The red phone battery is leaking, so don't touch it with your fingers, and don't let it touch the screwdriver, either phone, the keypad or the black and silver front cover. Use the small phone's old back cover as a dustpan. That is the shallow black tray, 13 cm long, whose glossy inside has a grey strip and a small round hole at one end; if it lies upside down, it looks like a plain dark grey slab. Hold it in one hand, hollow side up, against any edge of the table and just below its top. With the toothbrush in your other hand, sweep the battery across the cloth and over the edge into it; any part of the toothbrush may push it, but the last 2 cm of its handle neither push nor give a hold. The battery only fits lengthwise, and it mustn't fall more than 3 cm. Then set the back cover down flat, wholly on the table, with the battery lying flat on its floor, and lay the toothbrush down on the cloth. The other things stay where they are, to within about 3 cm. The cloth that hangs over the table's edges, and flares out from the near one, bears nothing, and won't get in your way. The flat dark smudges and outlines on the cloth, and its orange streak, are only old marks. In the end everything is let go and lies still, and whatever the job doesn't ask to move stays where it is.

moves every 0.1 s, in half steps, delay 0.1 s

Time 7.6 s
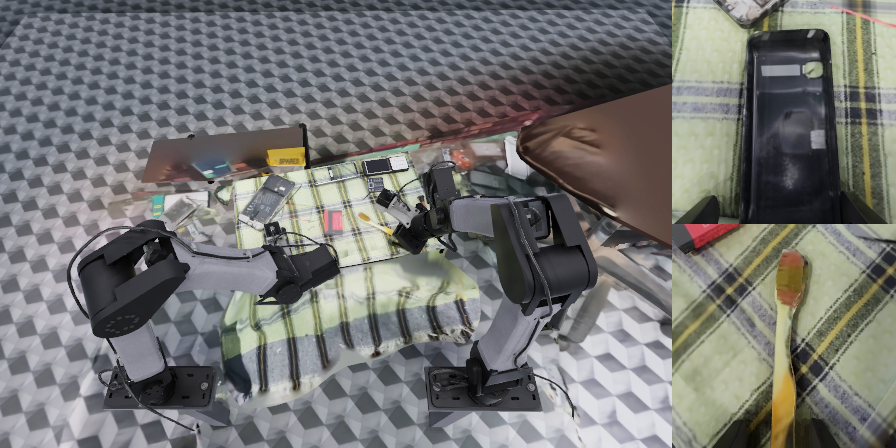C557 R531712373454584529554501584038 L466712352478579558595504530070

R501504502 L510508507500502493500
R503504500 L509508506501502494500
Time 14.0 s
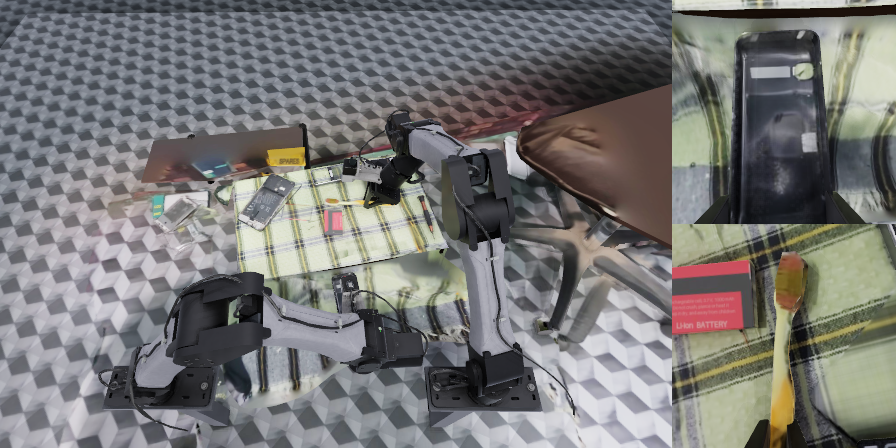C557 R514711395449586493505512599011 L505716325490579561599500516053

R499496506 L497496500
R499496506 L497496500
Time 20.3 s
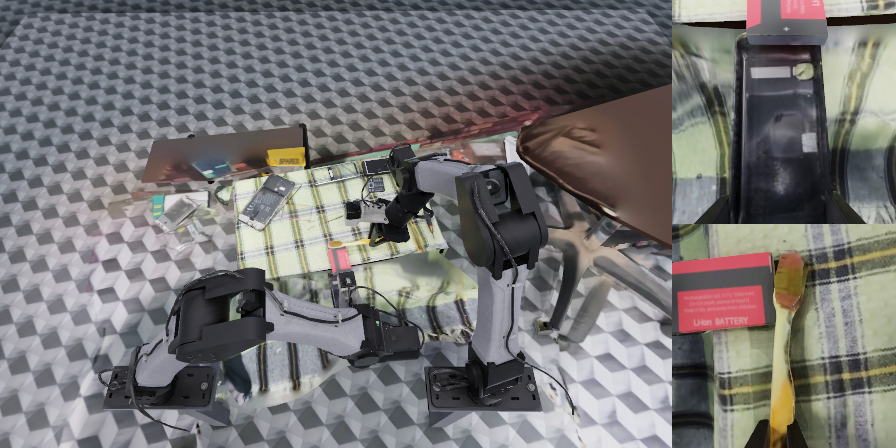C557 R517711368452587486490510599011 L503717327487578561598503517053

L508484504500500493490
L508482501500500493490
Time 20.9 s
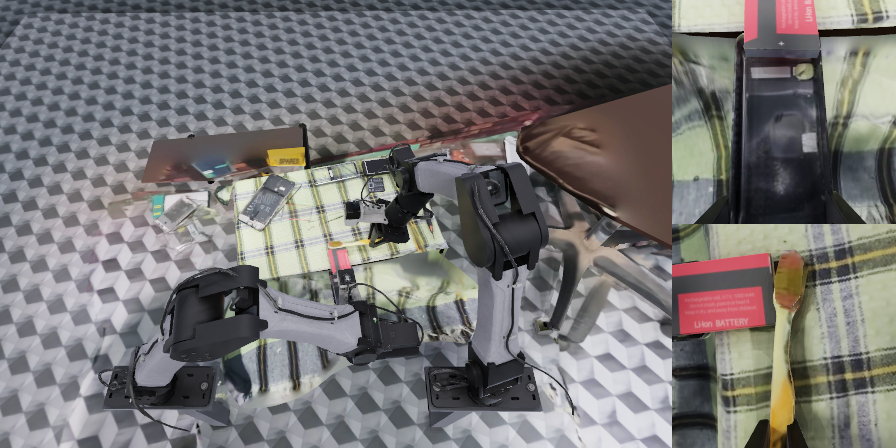C557 R517711367453587486491511599011 L504716328489578561599501517053

R498498504
R498500504
R499500506
R500500503
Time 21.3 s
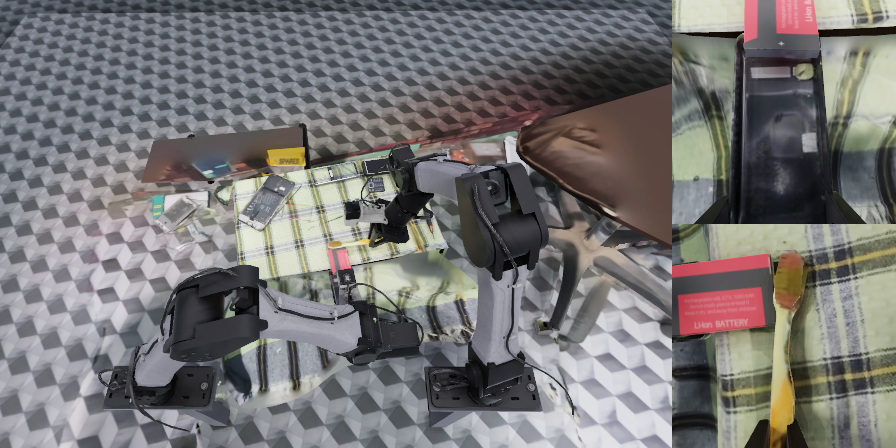C557 R517711367453587486491511599011 L504716328489578561599501517053

hold
hold
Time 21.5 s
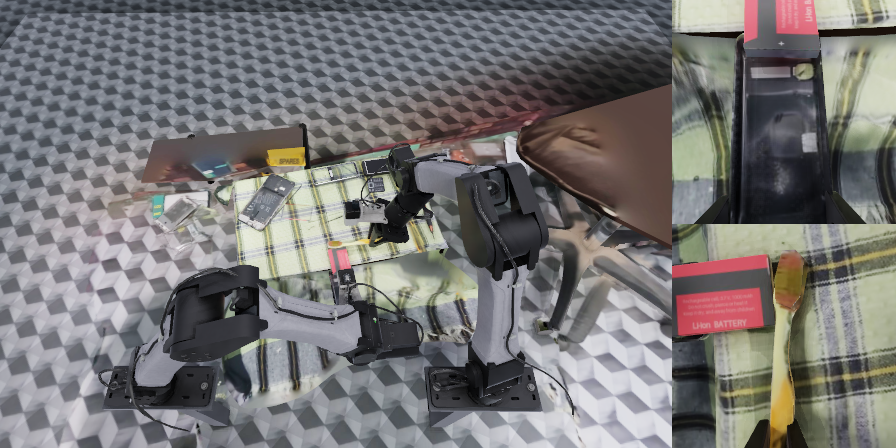C557 R516711368453587486491511599011 L504716328489578561599501517053

hold
hold
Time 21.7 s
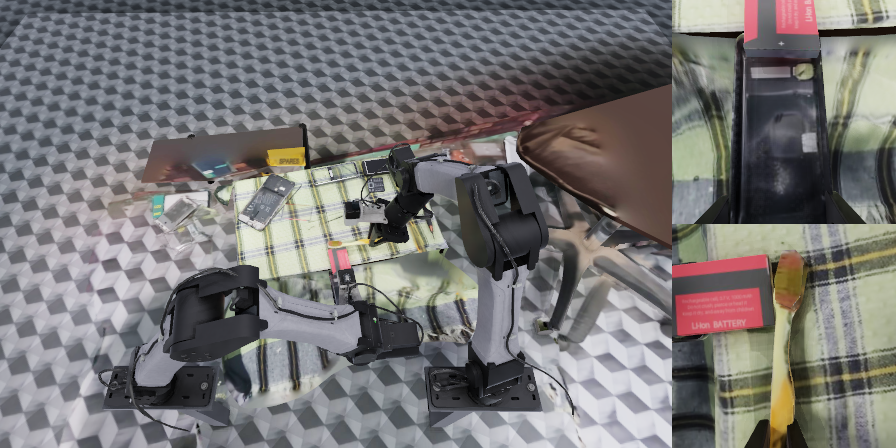C557 R516711368452587486491511599011 L504716328489578561599501517053

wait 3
L502502499
R502500496500500497490 L503502500
R503500493 L503502500500498500490
R503500488 L503502500
R501502484 L503502500
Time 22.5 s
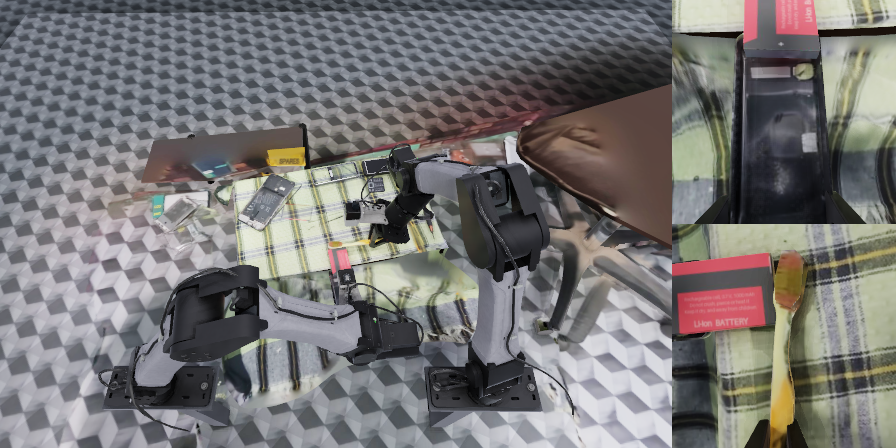C557 R517711367453587487491510599011 L504716328489578561599501517053

R502502479499500496490 L503502500
R503502476 L503502500
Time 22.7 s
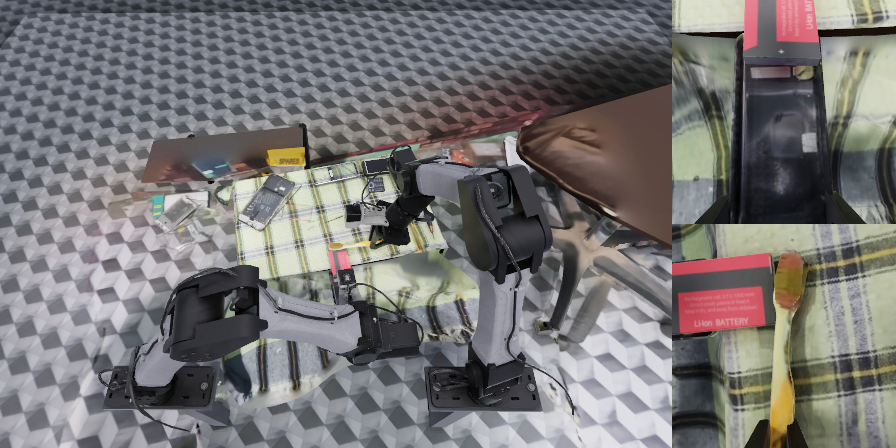C557 R517711366453587487491510599011 L504715328489578561599501517053

R503502476
R504502475
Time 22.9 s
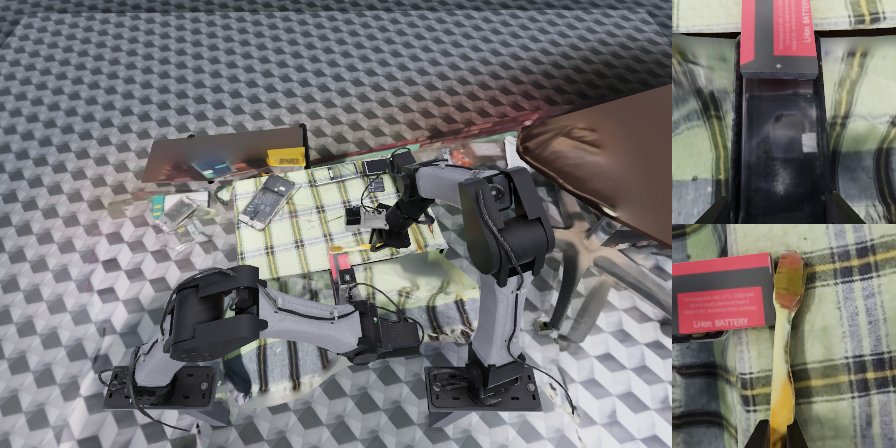C557 R517711364454588487491510599011 L504715328490578561599500517053

R505504477499500496490 L497506500
R503504476 L496506501
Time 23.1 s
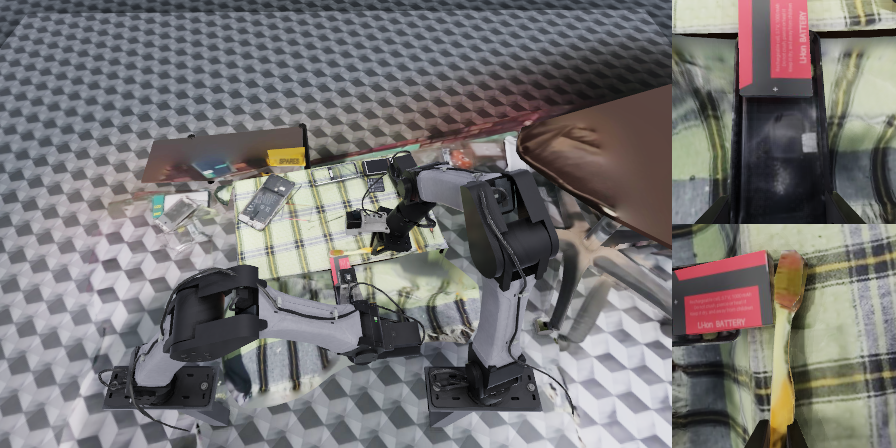C557 R518711362454588487491510599011 L505715328490578561599500517053

R503504476 L496506501
R504504475 L496506501
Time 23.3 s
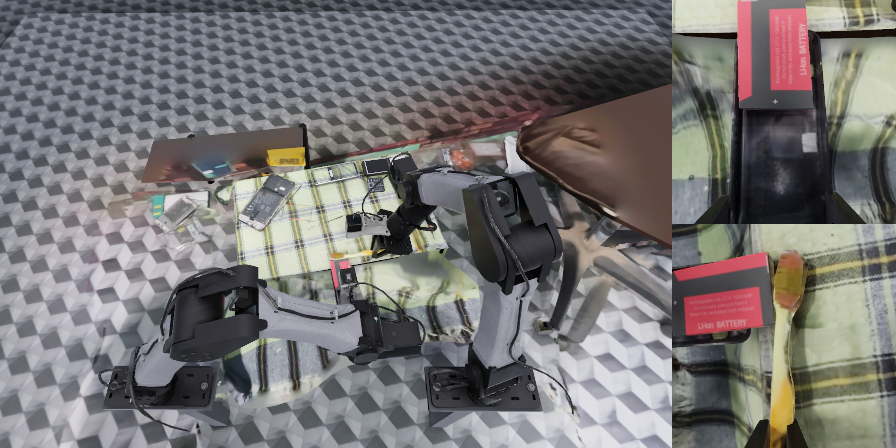C557 R518711360455588487490510599011 L505715328490579561599499517053

R506506474 L494506499
R506506474 L494504499
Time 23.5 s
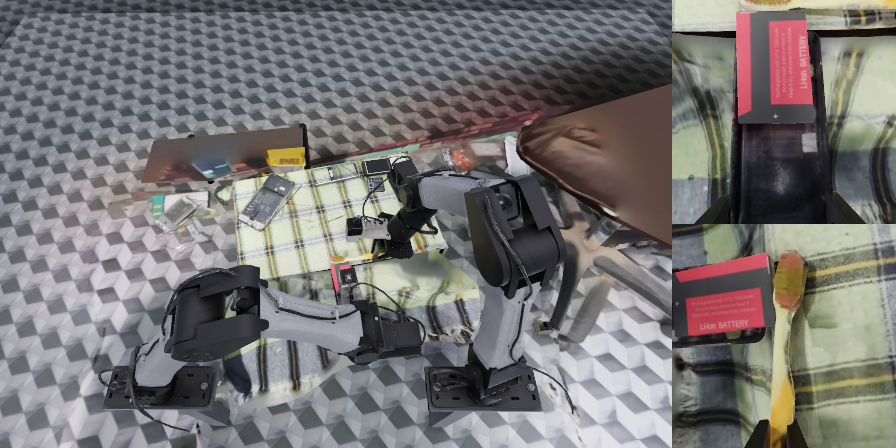C557 R518711358455588487490510599011 L505715328490579561599499517053

R504506475 L496500501
R504506475
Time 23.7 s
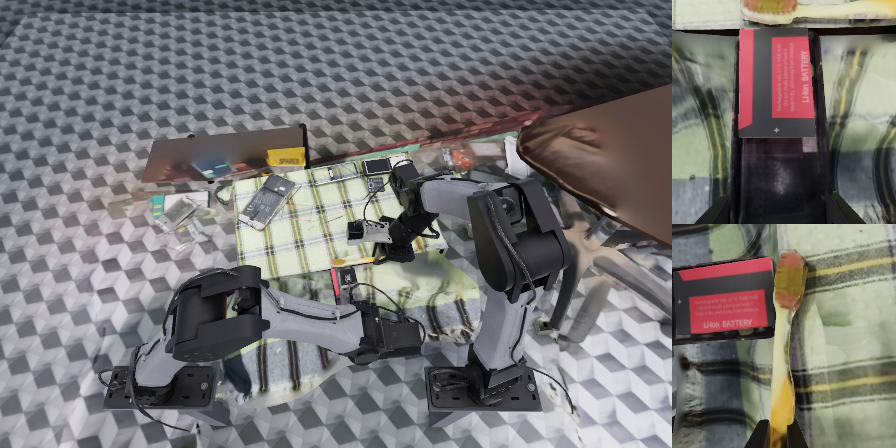C557 R519711355455588487490510599011 L504716328489579561598500517053

R503504483
R502502489
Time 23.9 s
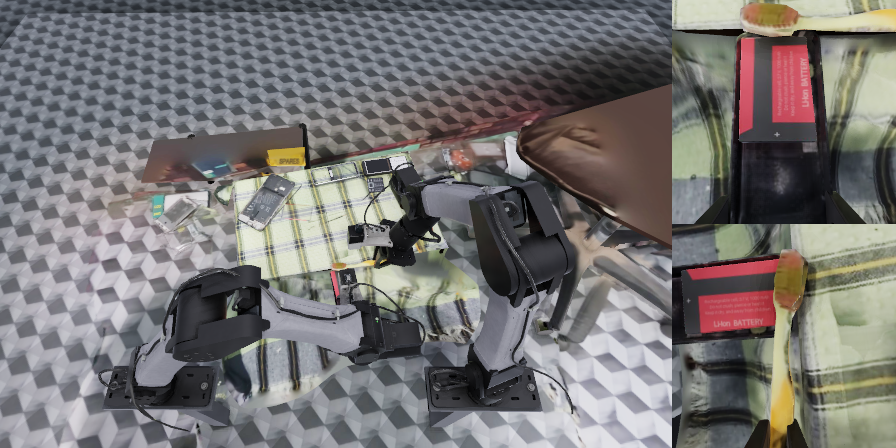C557 R519711353455588487490510599011 L504716328489579561598500517053

R500494497
R500484503
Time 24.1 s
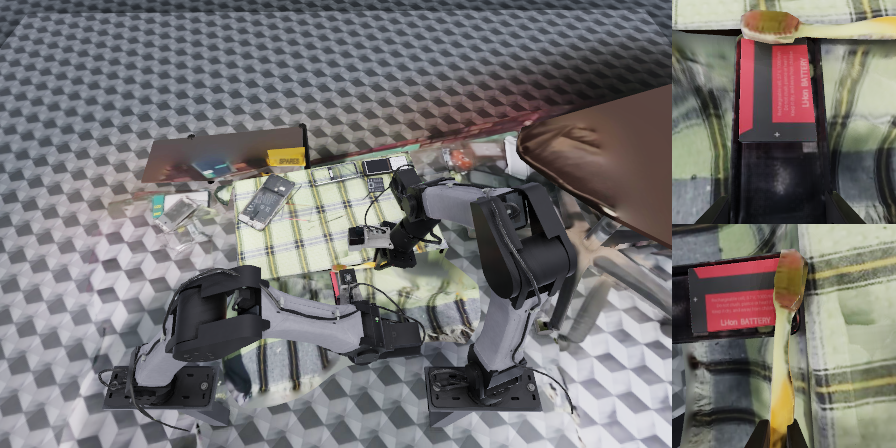C557 R519711352455588487490510599011 L504716328489579561598501517053

R498484514
R496484522
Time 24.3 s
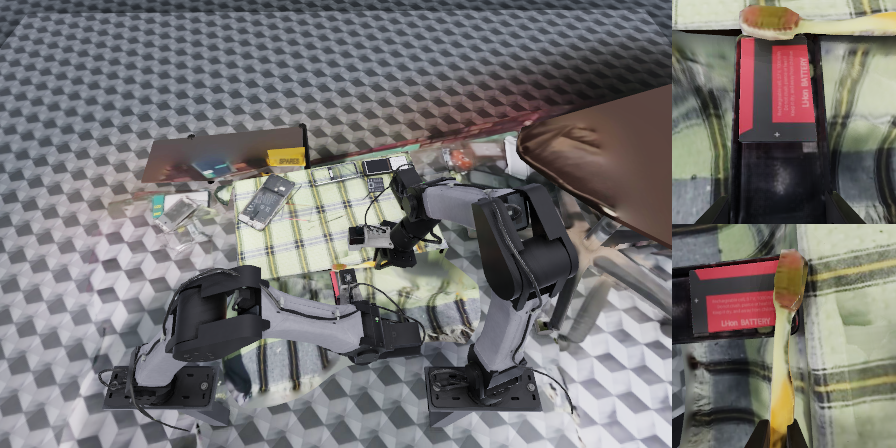C557 R519710353455588487490509599011 L504716328489579561598501517053

R495484528
R499492523495502496490
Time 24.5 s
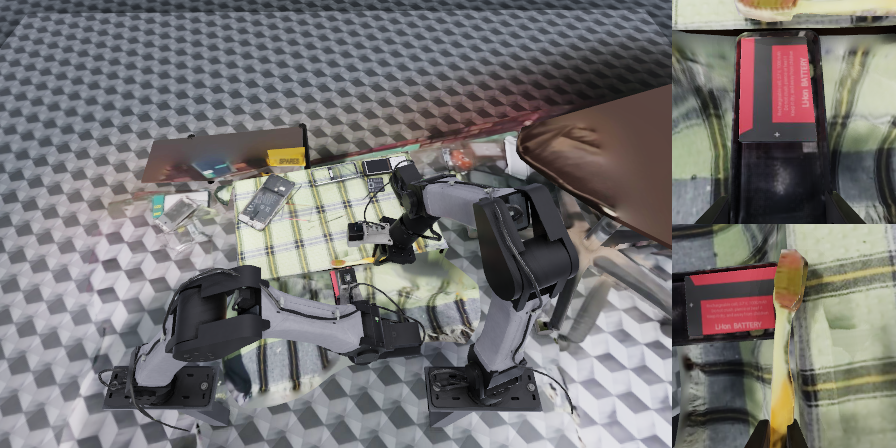C557 R518708355454588490490507599011 L504716328489579561598501517053

R504504509491502494490
R506512505487502492490
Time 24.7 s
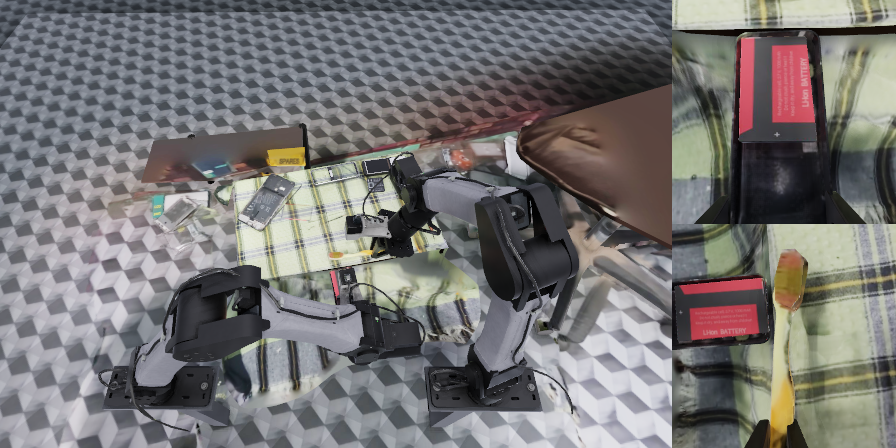C557 R517705358453588492490504599011 L504716328489579561598501517053

R505516507485502493490
R504516512488502494490
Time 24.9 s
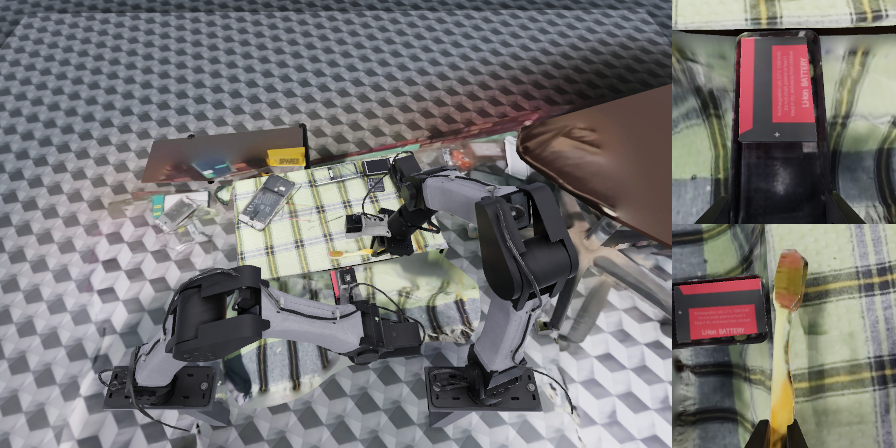C557 R517705358454588492490504599011 L504716328489579561598501517053

R505516511488502494490
R508516504487502495490
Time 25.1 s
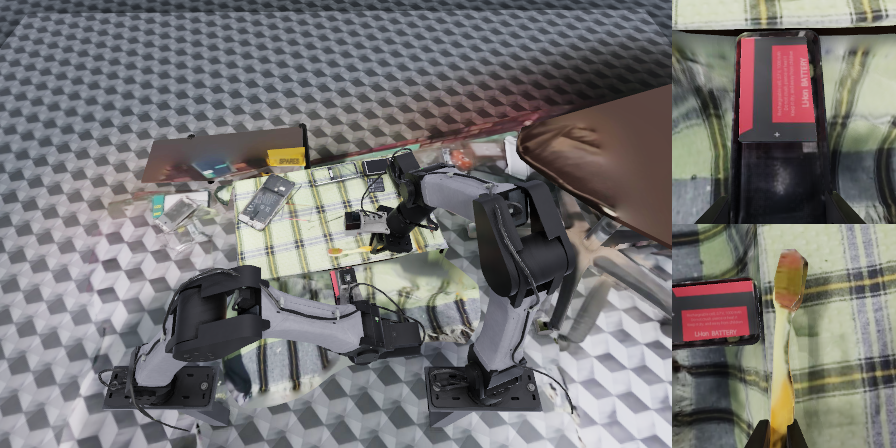C557 R517705360454588492490504599011 L504716328489579561598501517053

R508518501487502495490
R508520497487500495490
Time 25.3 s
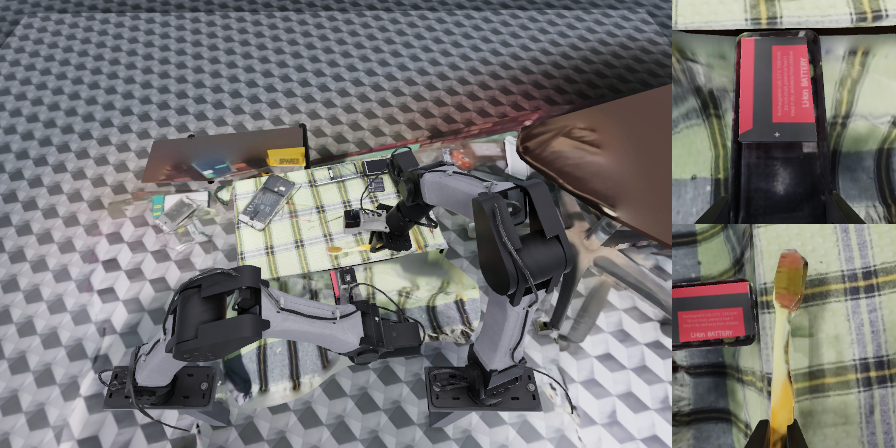C557 R517705361454588492490504599011 L504716328489579561598501517053

R507520495487500495490
R505518497488500494490
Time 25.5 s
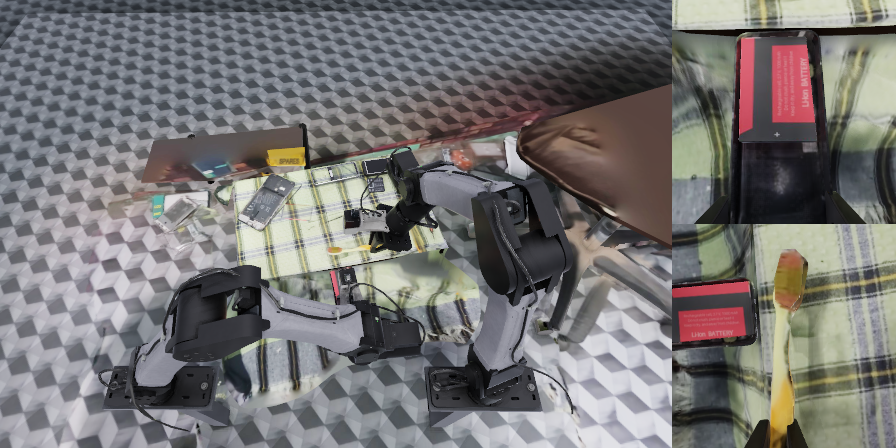C557 R517705360454588491490505599011 L504716328489579561598501517053

R505516497489500495490
R507514495490500497490
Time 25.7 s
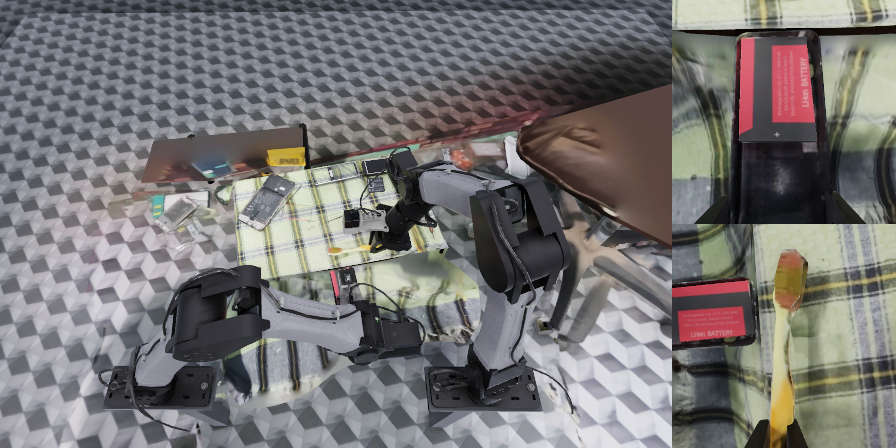C557 R517706361455589490491507599011 L504716328489579561598501517053

R507510495493500497490
R503504498
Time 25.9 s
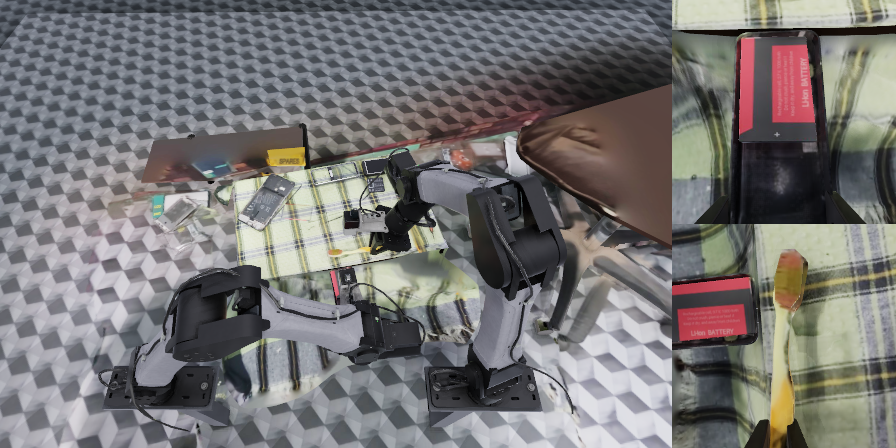C557 R517707360456589487491509599011 L504716328489579561598501517053

hold
hold
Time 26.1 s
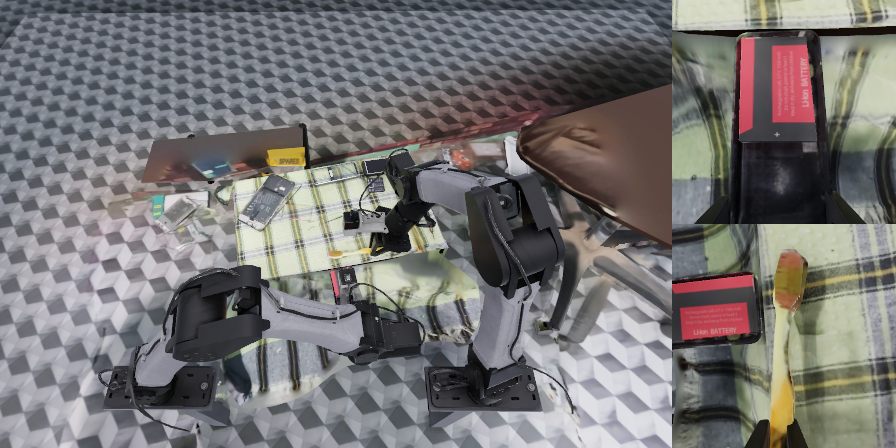C557 R517707360456589486491511599011 L504716328489578561598501517053

hold
hold
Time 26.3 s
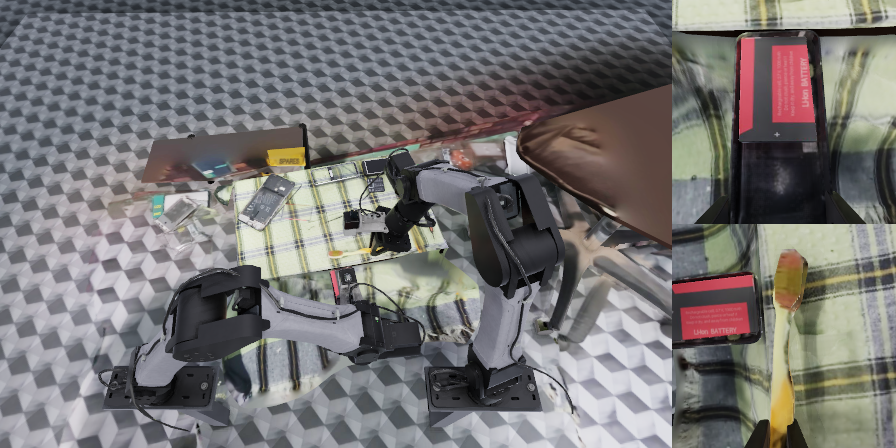C557 R517707360456589486491511599011 L504716328489578561598501517053

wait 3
R499498508 L502496496
R497496517 L501494494
R500494532503508500490 L503482490
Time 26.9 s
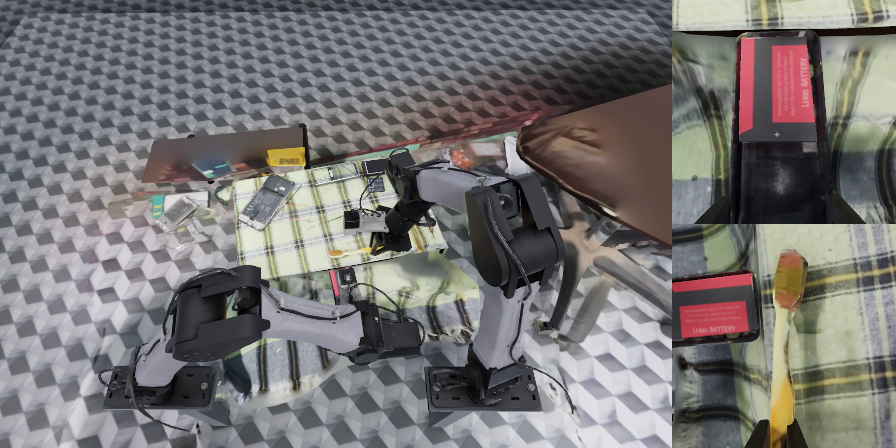C557 R517707360456589486491510599011 L504716328489578561598501517053

R506494540503514500490 L503470488
R516496540504526502490 L506456488
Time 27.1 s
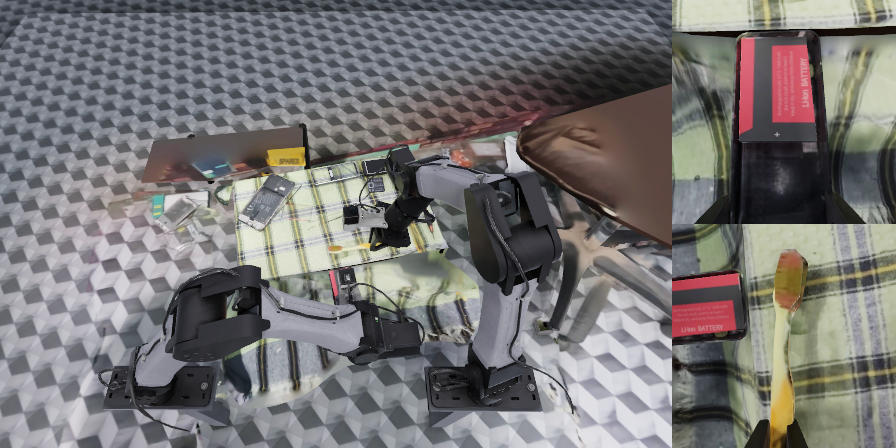C557 R517706363456589488492509599011 L503716328487578561598502517053

R523498543505536504490 L511444492
R527500545507546507490 L514442510500498493490
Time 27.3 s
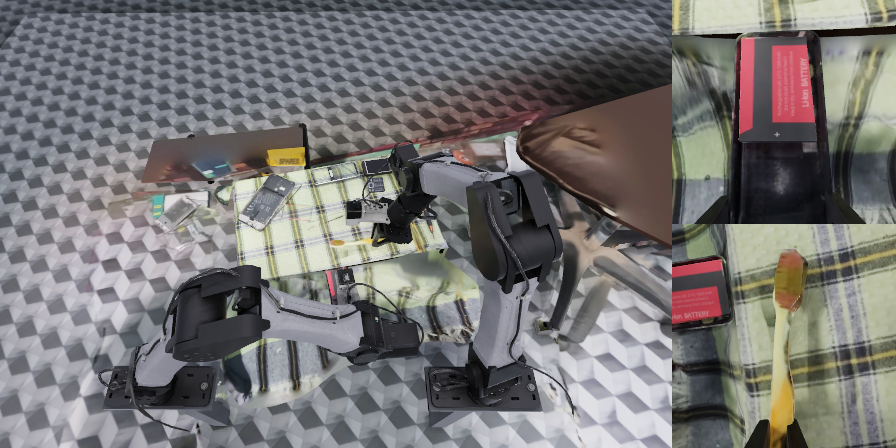C557 R519706366455589490497509600011 L502715328485578561598505518053

R527500545512550506490 L511444526500500490490
R525494549515552507490 L506456550500500490490
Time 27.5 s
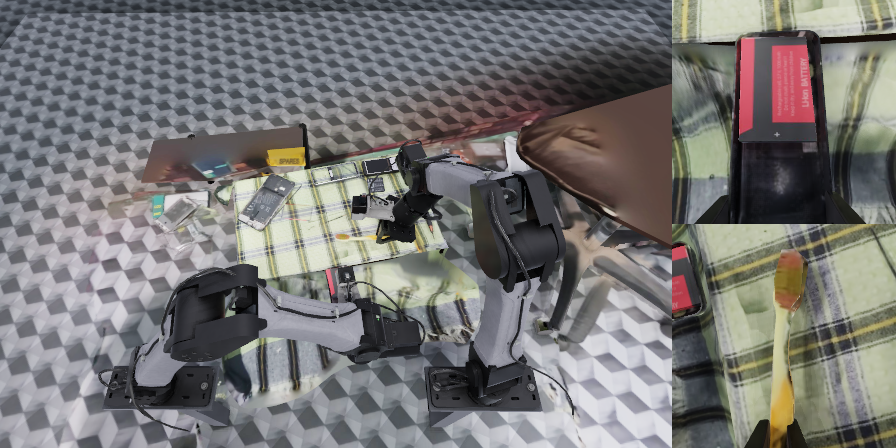C557 R522708368454589494507511599011 L502713328485578561598505518053

R521480556521552509490 L496464574501502492490
R513472552523538508490 L500474559501504492490
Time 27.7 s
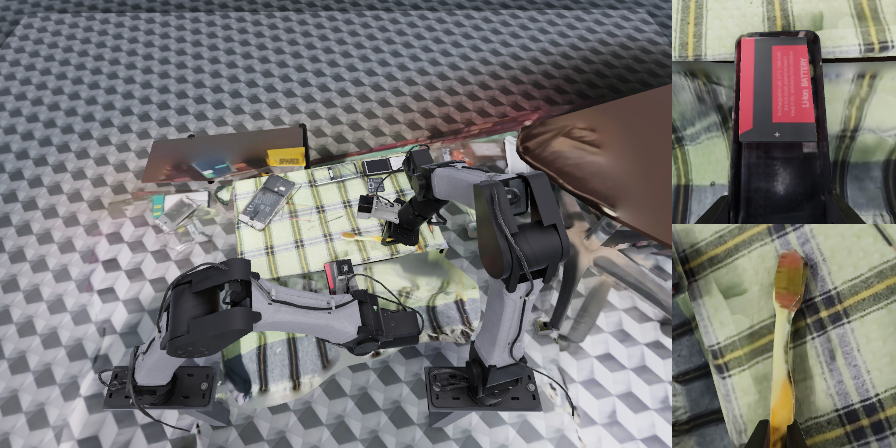C557 R524710369454589498519512597011 L501711333484578560598505520053

R513472552523538508490 L506480560501506492490
R514476554521538509490 L514480564502508489490
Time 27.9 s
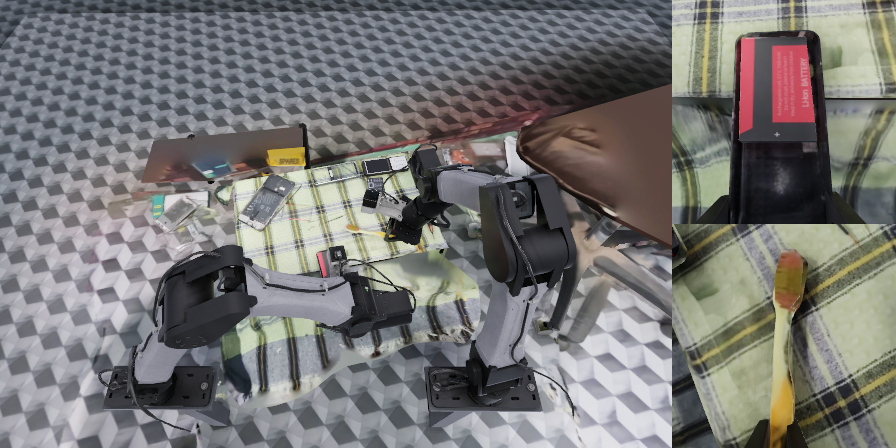C557 R526710372453588505528509596011 L497711339481578559597507522053

R511478543520532508490 L520480552502510486490
R508484546519528506490 L515480566502508486490
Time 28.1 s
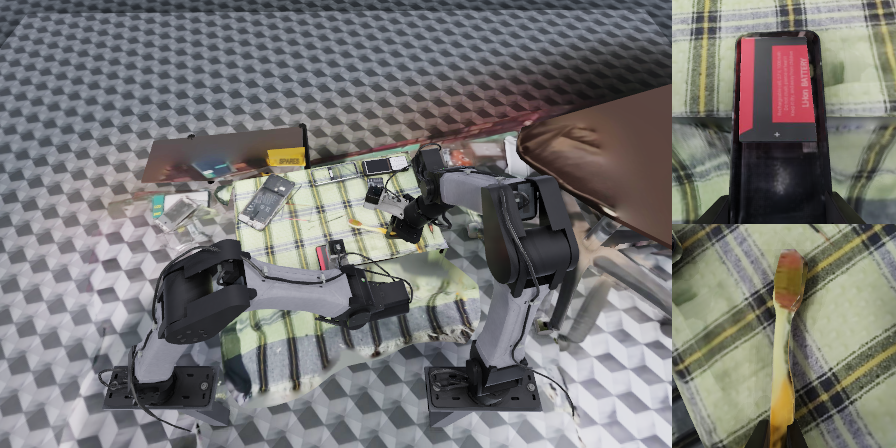C557 R527710374453588510535508593011 L496711343481578559597508521053

R505488548519524506490 L515478573504508485490
R501486543518518504490 L523476560503508483490
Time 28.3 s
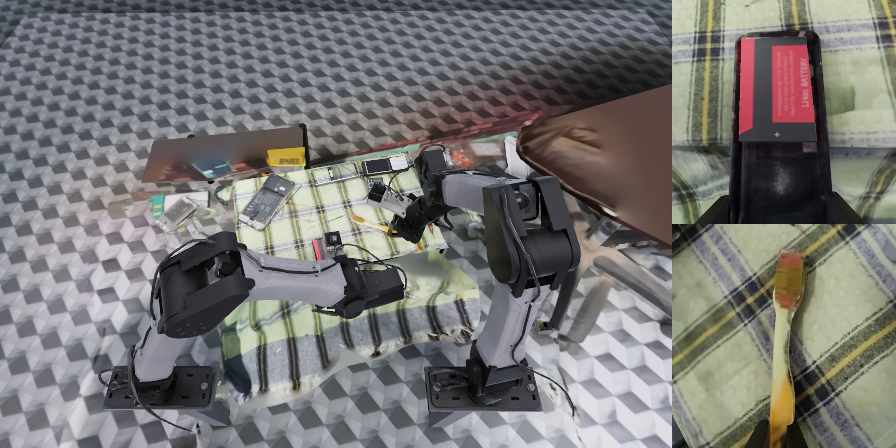C557 R528710375454588513540507591011 L494711347481578559597508521053

R500494534515514504490 L521476561503508483490
R498502528512510503490 L525476556503510483490
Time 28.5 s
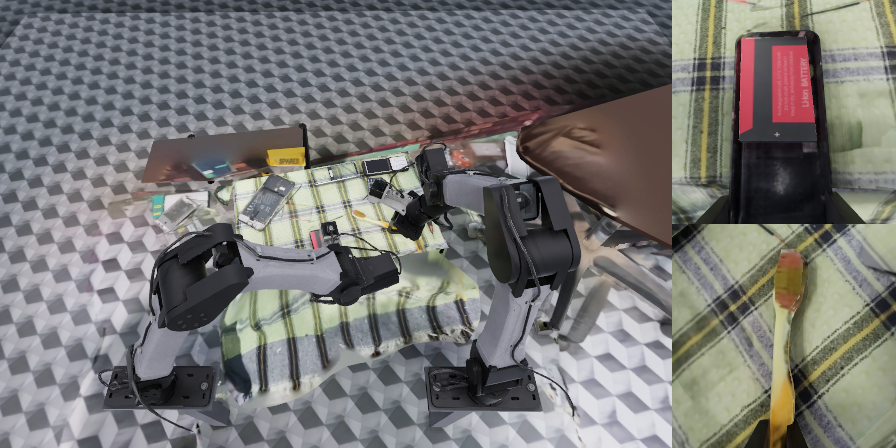C557 R528710378454587517543506590011 L493711353480578559597509522053

R497508524512508503490 L525476556503510483490
R497508520510506503490 L527478542502508482490
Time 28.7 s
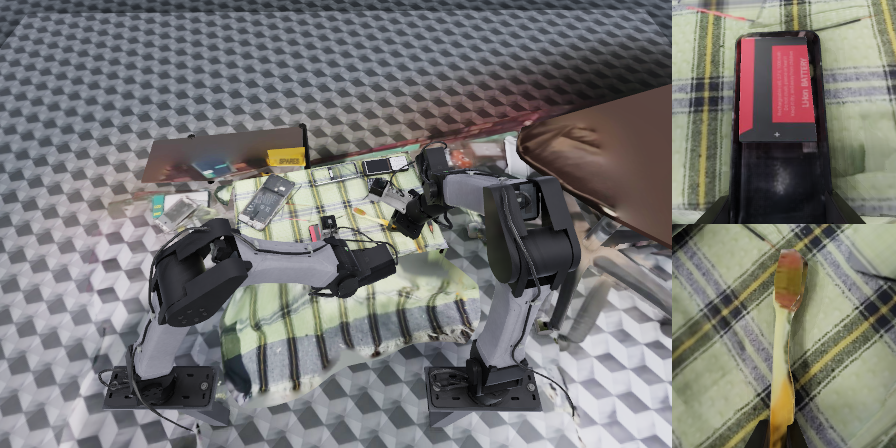C557 R528710379454587519544504590011 L492711357480578559597509521053

R498512514508506501490 L530480535502508482490
R499510513507506503490 L535484529502510482490
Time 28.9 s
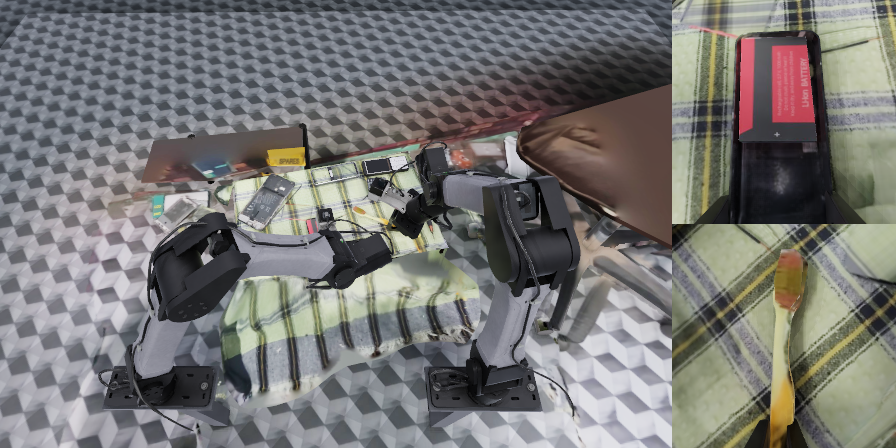C557 R528710379453586519544504590011 L490711360480578559597510521053

R499508513507506503490 L534486530502508482490
R498508511507506503490 L534486530503508480490
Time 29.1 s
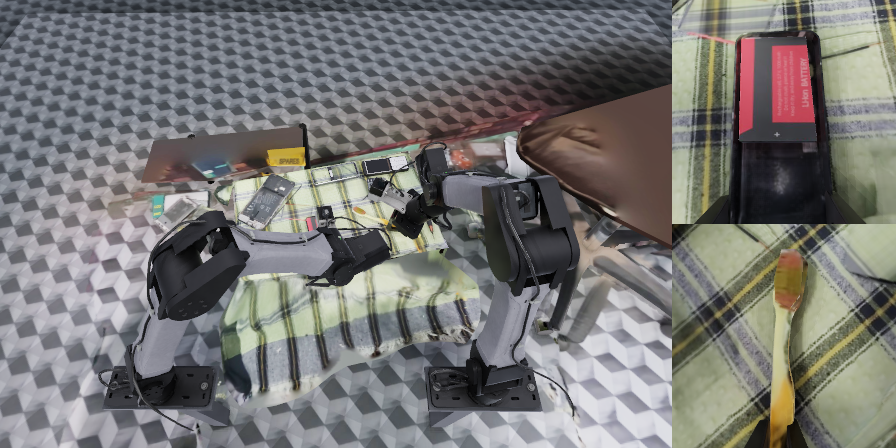C557 R528711380454586520544504589011 L490711362480578559597510520053

R498508511507506503490 L533486523502506482490
R498506511507506503490 L536494516502506482490
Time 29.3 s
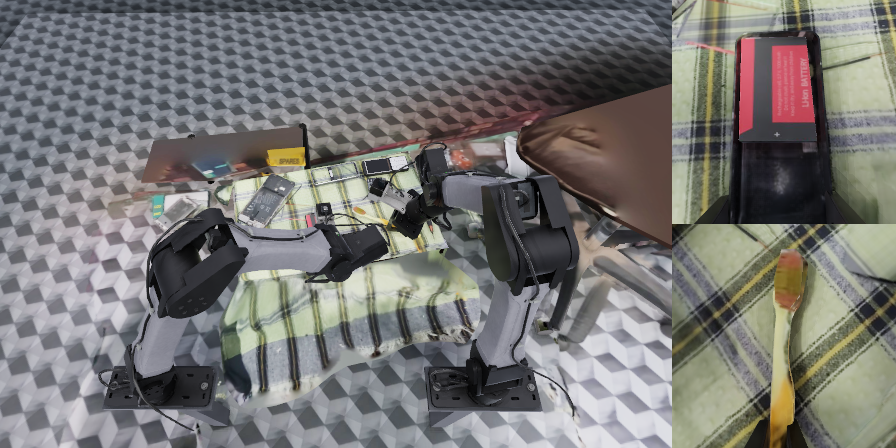C557 R528711380454586520545504589011 L489711364480578559598509520053

R498506511507504503490 L535500512502506482490
R498504511506504501490 L537504510502506482490
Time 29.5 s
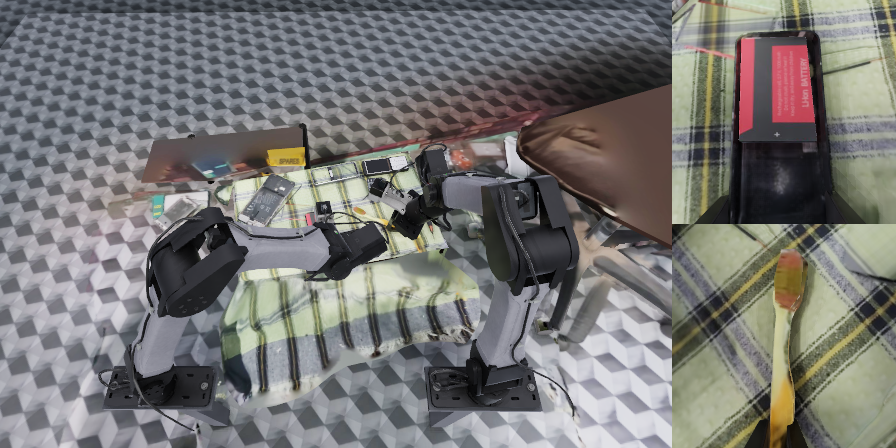C557 R528711380453586520545503589011 L489711365481578560598509520053

R498500511506502501490 L534506510501506484490
R499498508 L534508510501506484490
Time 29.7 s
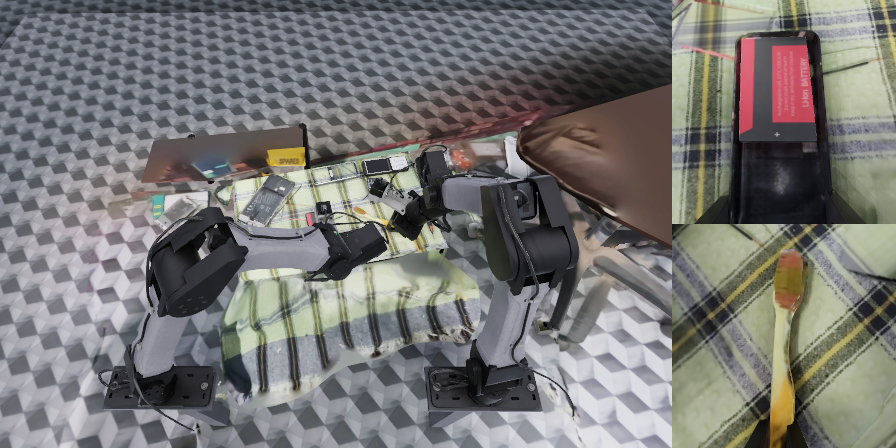C557 R528712380453586522546503589011 L490711365482578560598508520053

L533506508501506484490
L532506507500506486490
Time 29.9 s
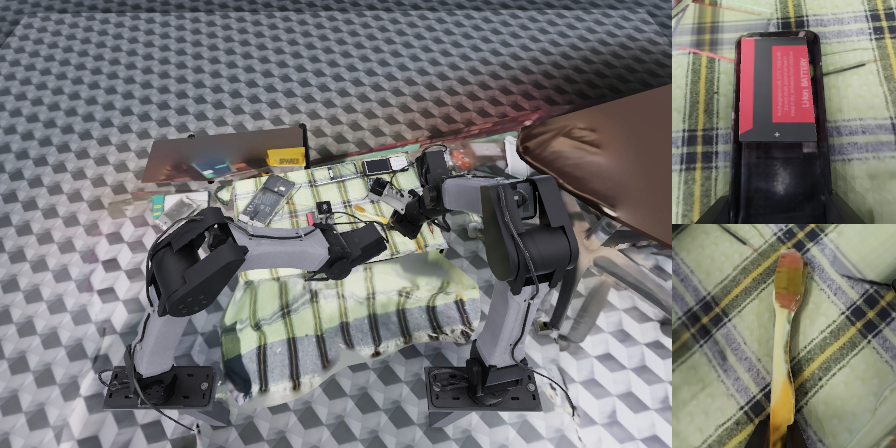C557 R528712381453585523547502589011 L490712365482578560598507519053

L531506505501504487490
L531504505501504487490
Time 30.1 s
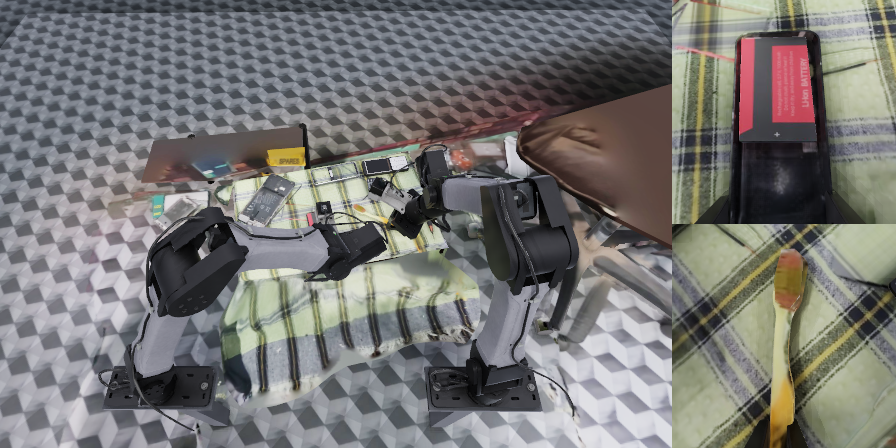C557 R528712381453585523547501588011 L490712365482578560598507519053

L532504507501504487490
L528504505499504488490
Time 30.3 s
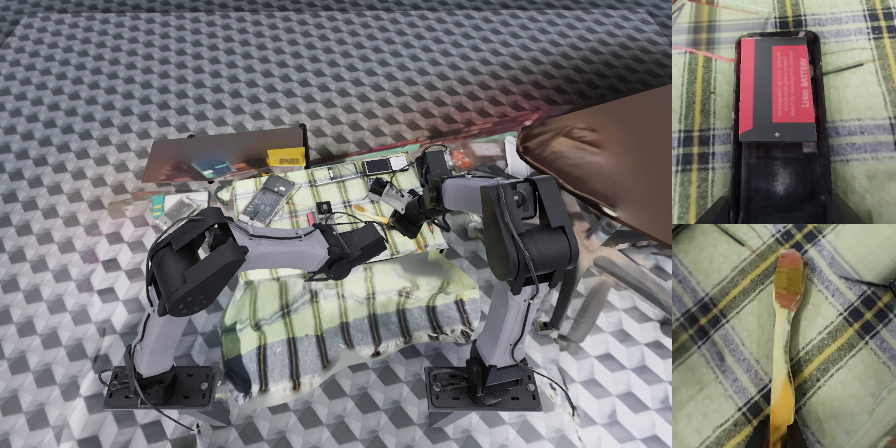C557 R528712381453585523547501588011 L491712365484578560598506519053

L522504504500504490490
L517502503501502494490
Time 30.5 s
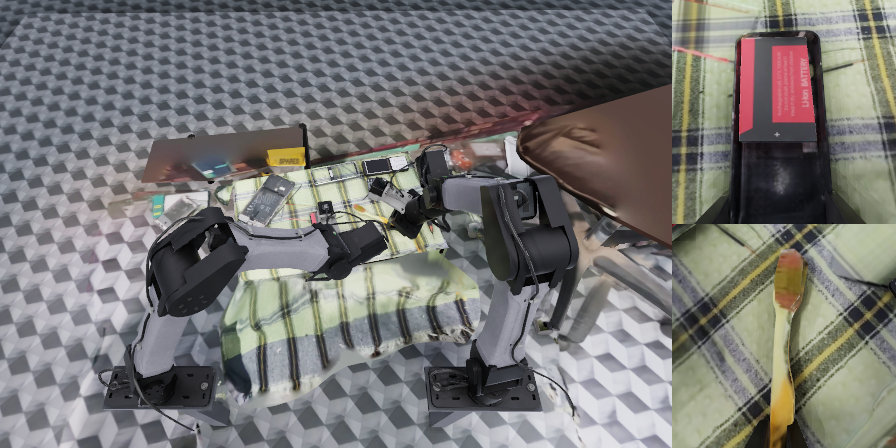C557 R528712381453585523547501588011 L492712366486578560598503518053

L510502503
L504502499
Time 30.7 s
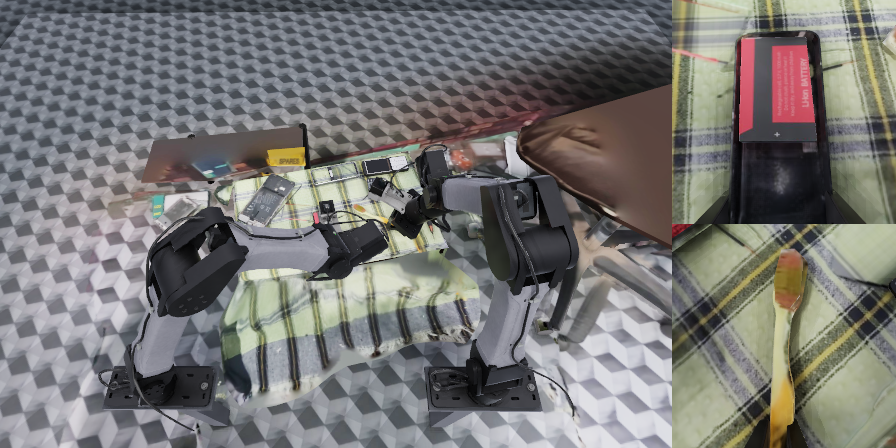C557 R528712381453585523547501588011 L493712366488579561598501518053

L503502500
hold
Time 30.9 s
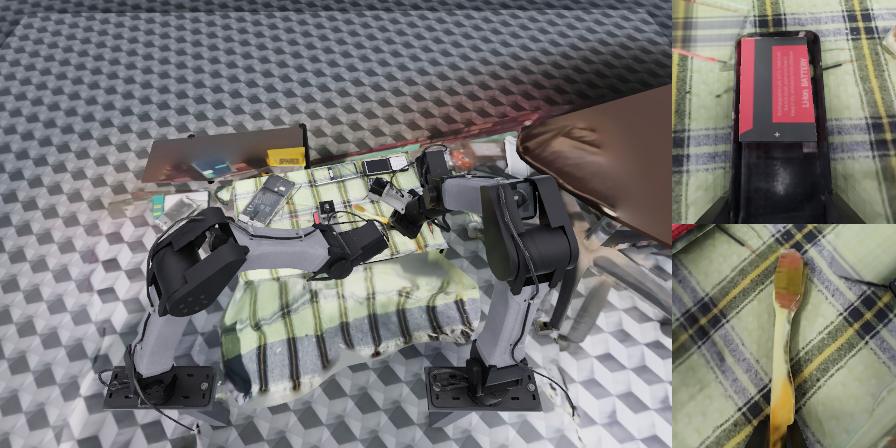C557 R528712381453585523547501588011 L494712366488579561598501518053

hold
R500500497500500500525 L502500499500500500518
R500500497500500500525 L502500499500500500518
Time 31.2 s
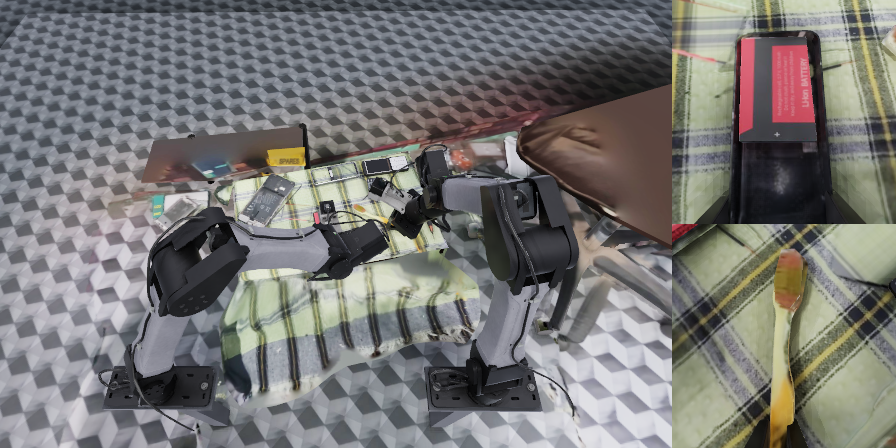C557 R528712381453585523547501588013 L494712366488578561598501518055

R500500497500500500519 L502500499498500501513
hold
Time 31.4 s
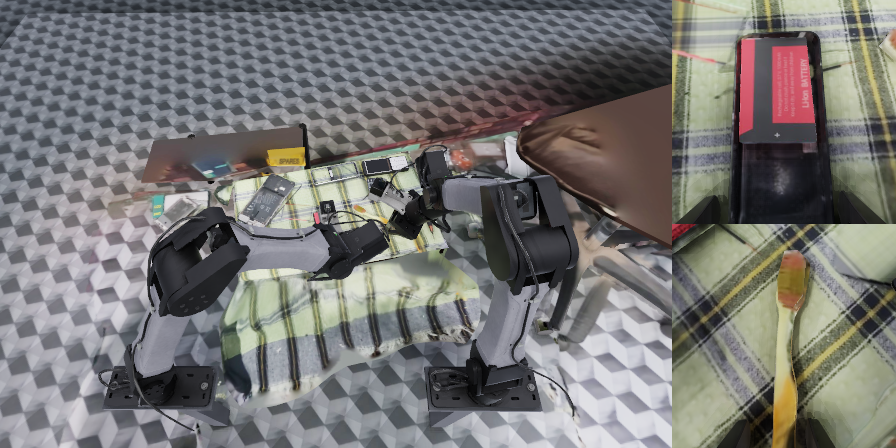C557 R528712381453585523547502588034 L494712366488578561598501518069

hold
L495500496
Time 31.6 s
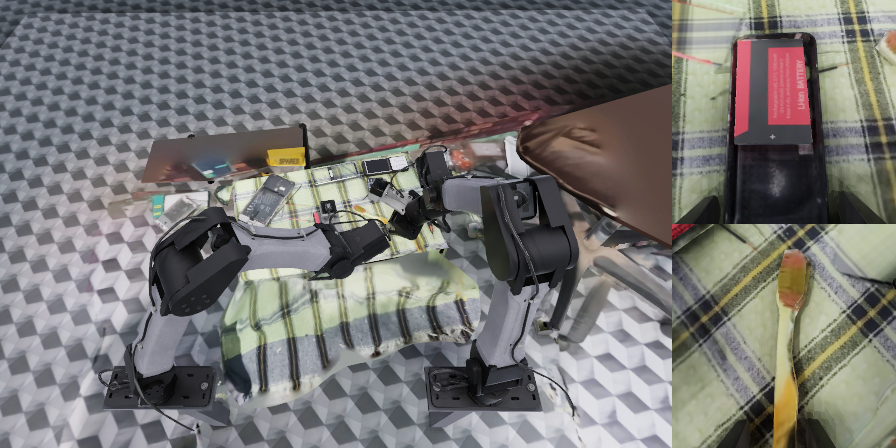C557 R528712381453585523547502588034 L494712367488578561598501518070

L495500496
L498500497
R498488501 L498492497
R500480503 L498482497
R503460500 L498462494
R506438498 L499440491
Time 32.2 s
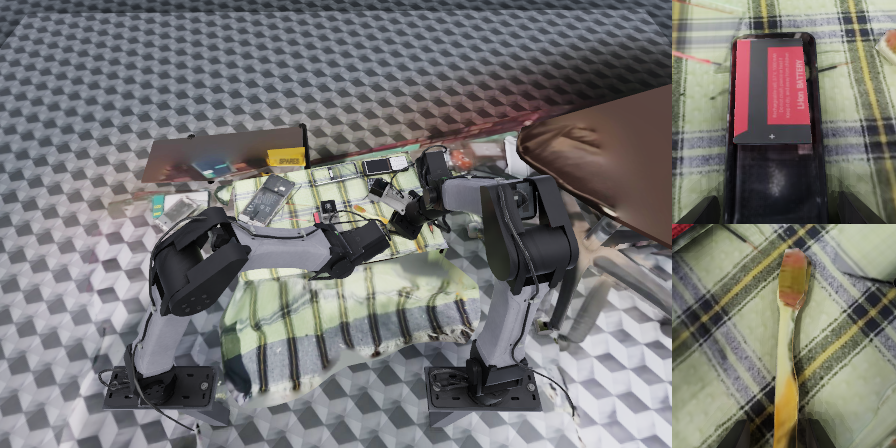C557 R528712381453585523547502588034 L494712366488578561598501518070

R513410498 L500414486
R520386500 L499392478
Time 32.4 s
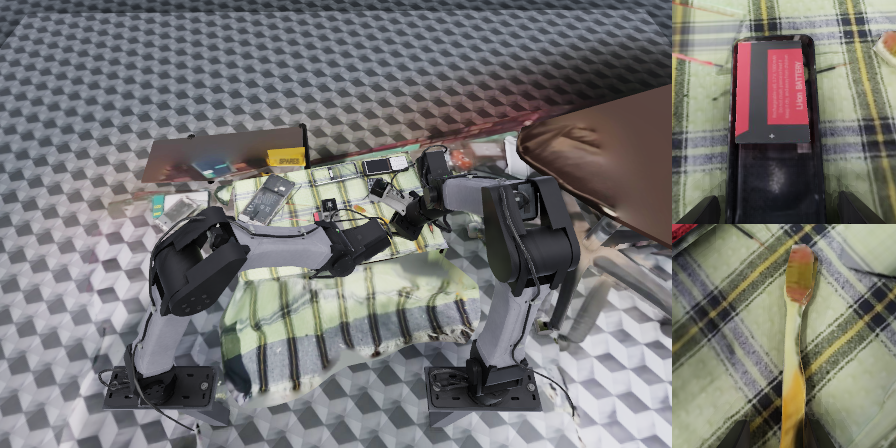C557 R529710379454586521547503588034 L494711366487579560598503518070

R524384500 L501380470
R527394490 L500380463504500495500
